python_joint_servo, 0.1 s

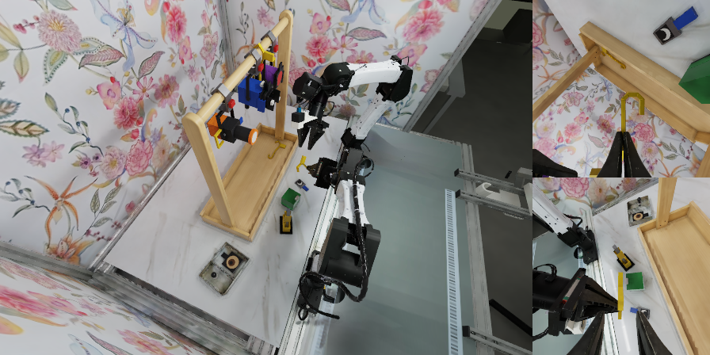R joints 36 73 76 -61 -37 -20, 178 -49 281, -1 74 -67, 92 -25 -29, 34. L joints -86 78 52 -24 -43 94, 139 -24 189, 72 -42 -55, 0 79 -61, 4. Camera 92 508 883, 22 -52 -83, -92 -38 -1
right.servo_j([0.625, 1.271, 1.327, -1.064, -0.647, -0.358])
right.gripper.move(0.034)
left.servo_j([-1.493, 1.353, 0.915, -0.420, -0.749, 1.644])
left.gripper.move(0.004)

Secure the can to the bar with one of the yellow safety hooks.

left.servo_j([-1.493, 1.363, 0.957, -0.407, -0.780, 1.636])
left.gripper.move(0.000)
